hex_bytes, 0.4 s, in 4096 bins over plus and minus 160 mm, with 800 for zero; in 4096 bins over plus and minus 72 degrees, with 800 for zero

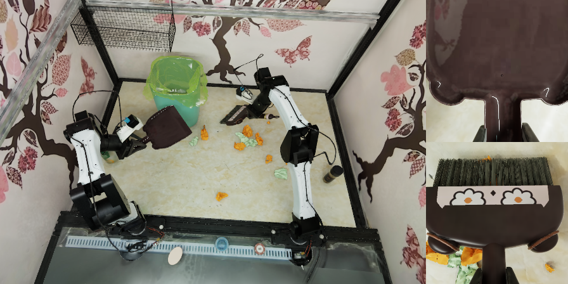R 189 871 653, -22 96 14, 64 3 77, 21. L -249 770 443, 67 64 37, 52 -6 -85, 29. Camera 983, 2 86 51, 100 -2 0

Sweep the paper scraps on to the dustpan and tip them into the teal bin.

4CF7C168680B6E5803FFF56A585AD66FF7268B0FFF
